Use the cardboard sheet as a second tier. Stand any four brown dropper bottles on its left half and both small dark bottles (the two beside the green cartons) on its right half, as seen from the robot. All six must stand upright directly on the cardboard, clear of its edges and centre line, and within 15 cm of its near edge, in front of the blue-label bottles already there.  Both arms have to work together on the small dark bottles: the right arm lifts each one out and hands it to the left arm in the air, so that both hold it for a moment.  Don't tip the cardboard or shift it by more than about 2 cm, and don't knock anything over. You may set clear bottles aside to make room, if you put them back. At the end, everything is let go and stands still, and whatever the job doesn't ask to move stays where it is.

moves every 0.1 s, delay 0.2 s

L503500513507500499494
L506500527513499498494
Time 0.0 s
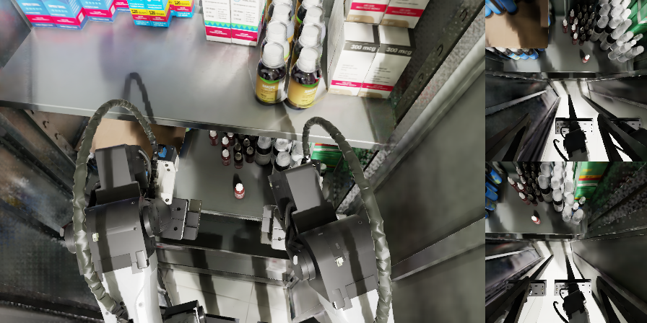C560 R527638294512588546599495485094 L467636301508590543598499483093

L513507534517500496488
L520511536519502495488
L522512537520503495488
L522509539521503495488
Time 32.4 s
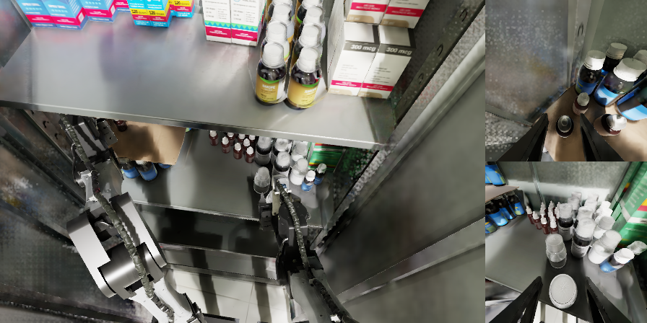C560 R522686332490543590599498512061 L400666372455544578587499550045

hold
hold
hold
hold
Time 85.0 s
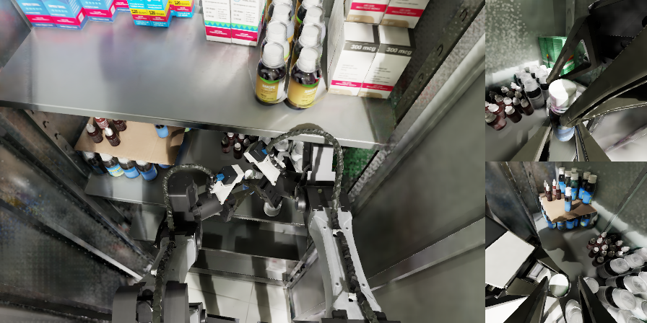C560 R505661332429549552558498582045 L504672331584522550551501414029

R525516497496530498507 L451509536496479501500
R527517498497535498500 L444505538496471500500
R528513501500538499500 L440500538497466500500
R528508504503539500500 L441491535499464500500
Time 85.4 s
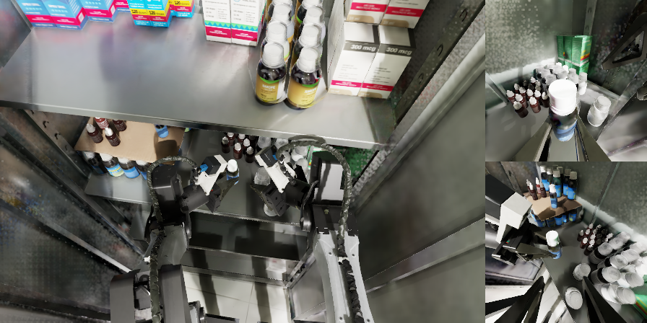C560 R512661329442550564573497568055 L493673339576524560562500422029

R529507506506540501500 L440486532501462500500
R529509507509539504500 L440482529503461500500
R528510508511538505500 L440478526504461500500
R521518507509530505500 L438478523505460499500
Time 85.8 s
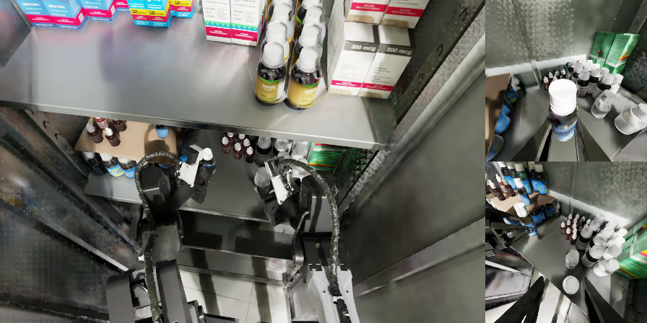C560 R517665327467549580591496540055 L478673347553527580583498445029

R514523507506521504500 L437480521505460499500
R510523506503514502500 L436481521505460499500
R508522505501510501500 L436481520506460500500
R506512505502507500500 L440483522506462500500
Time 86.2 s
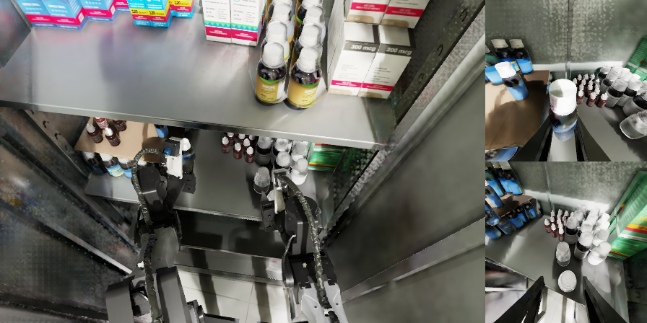C560 R521674327485546588598498518055 L464670352524527593597499475029

R505505504502505500500 L445490523505465500500
R504500504502504500500 L453494525505471499500
R503501503502503500500 L463493526506478500500
R503502503501503499500 L474497520506485500500
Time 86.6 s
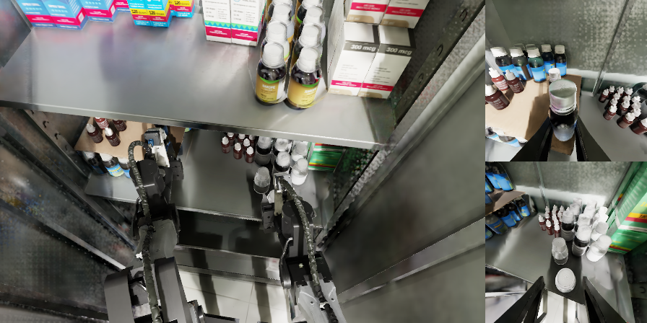C560 R522677328488546588599499514055 L449668358490525596600501510029

R503502502 L483501513506489500500
R502504501 L489505507505493500500
R502503500 L492507504504494500500
R501502500 L493509502503495499500
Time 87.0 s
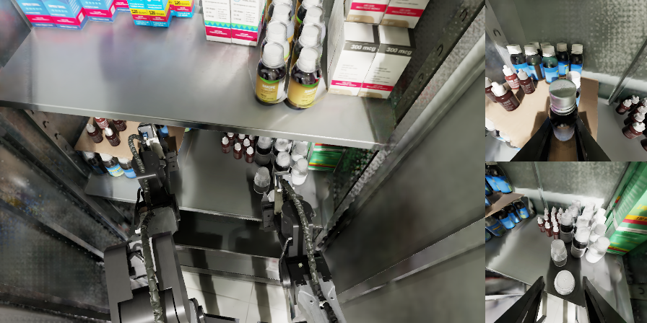C560 R522677328490545589599498512055 L445669363482524595598501519029

L494511500502495499500
L494510499501496499500
L495508498501496499500
L495505498501496499500
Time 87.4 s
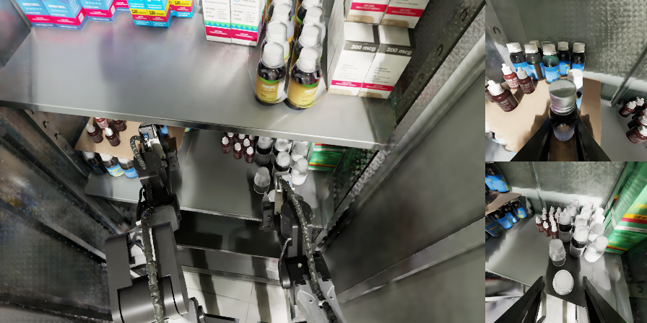C560 R523678328491545589599498511055 L444671364481523595598501520029

L495504498501496499500
L495505498501496499500
L495505498501496499500
L495505499501497500527
